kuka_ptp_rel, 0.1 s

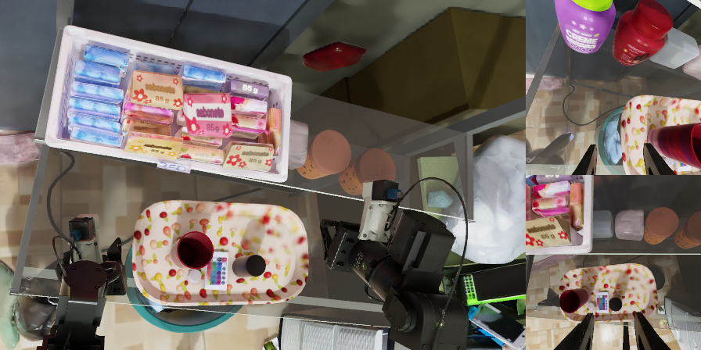R joints 1 95 107 -70 -6 2, 399 -165 368, 54 11 -84, 4 -99 -10, 38. L joints 2 74 28 4 13 -20, 340 169 161, 74 -18 -65, 11 -91 39, 43. Camera 261 245 1071, 26 -35 -90, 10 -92 39

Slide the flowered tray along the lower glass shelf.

R: PTP_REL {A1 0.59, A2 1.44, A3 1.42, A4 0.53, A5 0.11, A6 0.63}
R: GRIP(28.9)
L: PTP_REL {A1 -0.79, A2 4.73, A3 -2.12, A4 8.34, A5 -0.15, A6 -2.10}
L: GRIP(34.0)
